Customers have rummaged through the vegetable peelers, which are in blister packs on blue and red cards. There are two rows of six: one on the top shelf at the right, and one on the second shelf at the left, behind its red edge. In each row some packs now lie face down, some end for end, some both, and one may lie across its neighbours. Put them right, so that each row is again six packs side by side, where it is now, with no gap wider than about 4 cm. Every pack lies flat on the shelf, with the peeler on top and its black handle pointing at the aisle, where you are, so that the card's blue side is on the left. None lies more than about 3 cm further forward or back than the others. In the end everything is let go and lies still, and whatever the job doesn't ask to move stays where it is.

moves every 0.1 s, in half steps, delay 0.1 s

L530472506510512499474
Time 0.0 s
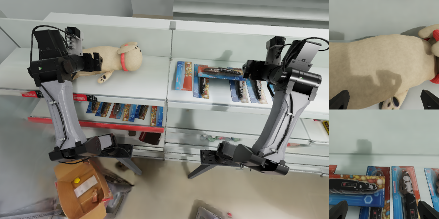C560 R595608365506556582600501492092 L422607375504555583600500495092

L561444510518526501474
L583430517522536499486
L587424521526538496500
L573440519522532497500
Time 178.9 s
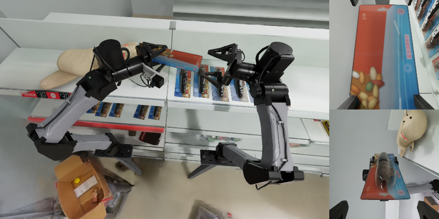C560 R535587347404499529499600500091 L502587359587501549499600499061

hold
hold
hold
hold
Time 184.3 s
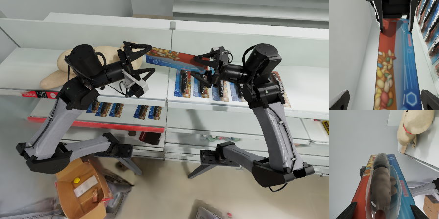C560 R524587344403500526499600499061 L490582346593494537505600504091

L490538501491504511500
R500498502543502489490 L494536502491502511500
R500498502587502477490 L498538506489500511500
R500498502624502466490 L499536510489498511500
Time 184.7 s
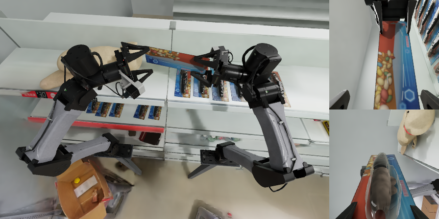C560 R524587344403499526501600507061 L489582345593494535505600504091

R502498504646502461490 L499536512489498511500
R502498502656502458490 L499536514489496511500
R502498502660502456490 L499532512491496509500
R500498500662502456490 L501524510492498506500
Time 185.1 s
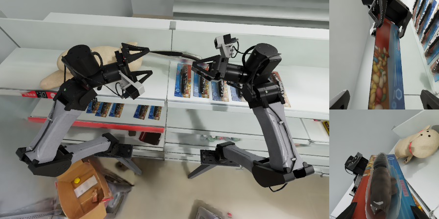C560 R524587345403500526517574565061 L489584345594497535503600502091

R500498502662502456490 L501516508496498504500
R500498502664502456490 L500506504
R502498502664502456490
R502498502664502456490
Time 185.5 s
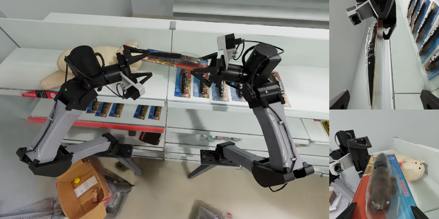C560 R524587345403500525525506597061 L489587346593500536500600499091

R502498502664502456490
R500498500664502456490
R500498500662502456490
R500500500662502456490
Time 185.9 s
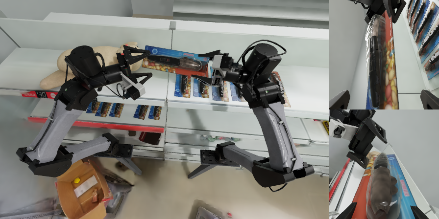C560 R524586345403501525518433572061 L489587346593501536500600499091

R502500502662502456490
R502500502618502469490
R500500502575502481490
R500500500539502490490
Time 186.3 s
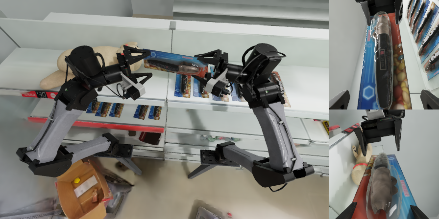C560 R524586345403501526502400510061 L489587346593501536500600499091

R500500502522502495490
R502500502512502497490
R502500502506502500490
hold
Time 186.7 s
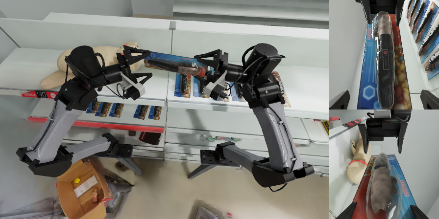C560 R524586345403501526500400502061 L489587346593501536500600499091

hold
hold
hold
hold
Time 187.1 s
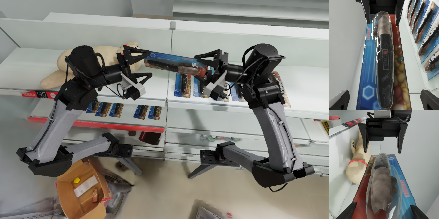C560 R524586344403501526500400501061 L489587346593501536500600499091

hold
hold
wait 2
R490500497 L500498502500498498500
R482500493 L502498504498496498500
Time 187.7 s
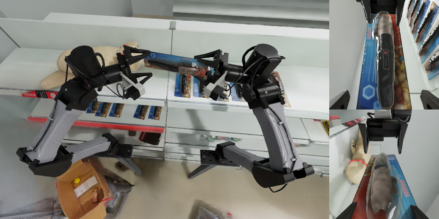C560 R524586344403500526500400500061 L489587346593500536500600499091

R477500491498498500490 L502498504496494498500
R480500495 L502498506496494498500
R484500499 L500496506496492498500
R486500501496504500490 L500496506496492498500
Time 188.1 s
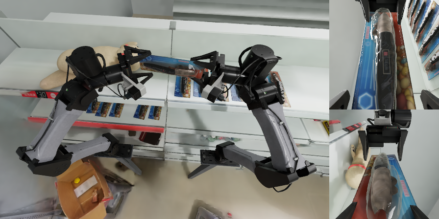C560 R521586342403500522500400500061 L489587346593500537500600500091

R486500501496504500490 L500496504496492496500
R486500501496504500490 L498496504496492496500
R490500501 L498496506494492496500
R494500504496504500490 L498498506494494498500
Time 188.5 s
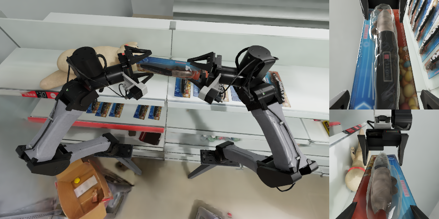C560 R518586340402501521500400501061 L489587347592500540500600499091

R496498506496504500490 L500498504
R498498504
R498498504 L498496496
R498498506 L498496496500500500460
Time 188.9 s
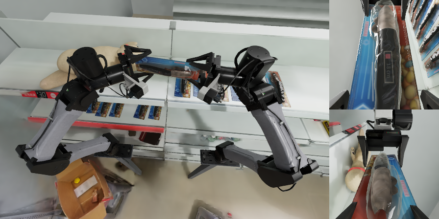C560 R518586341402501522500400501061 L489587347591500542501600497091

R498498506 L498496496500502500460
R500498504 L500498496500502500460
L500496496500502500460
L500496496502502500460
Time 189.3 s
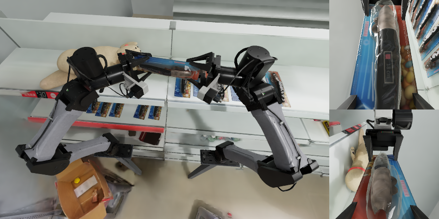C560 R518586341403501522500400501061 L489587347591500542501600497061

L500498496500502500460
R500500504 L500496496
hold
R500500504
